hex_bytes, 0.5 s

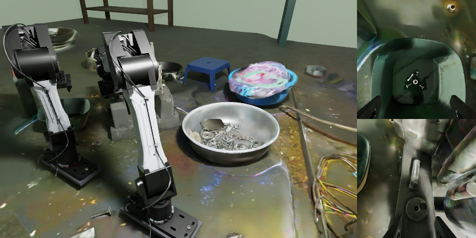R -261 394 851, -16 72 68, 93 -11 34, 42. L -512 390 873, -20 83 52, 93 -1 37, 88. Camera 565, 0 52 86, 100 0 0

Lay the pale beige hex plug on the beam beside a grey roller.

6FD88055786A7627638E8800800800800800800141
